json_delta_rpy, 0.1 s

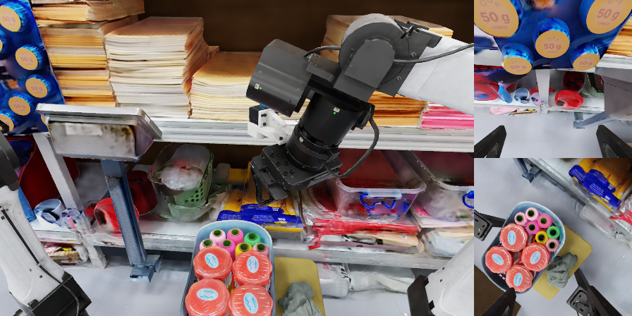R 107 -54 20, 26 27 -93, 59 -80 -7, 74. L 278 577 40, 83 -4 -56, -1 -100 6, 95. Camera -246 -4 305, 84 5 -53, 5 -100 -2

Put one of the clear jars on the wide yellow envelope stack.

{"right": {"position": {"x": -20.6, "y": 14.1, "z": -14.0}, "rotation": {"roll": -0.6, "pitch": 0.4, "yaw": 2.7}}}
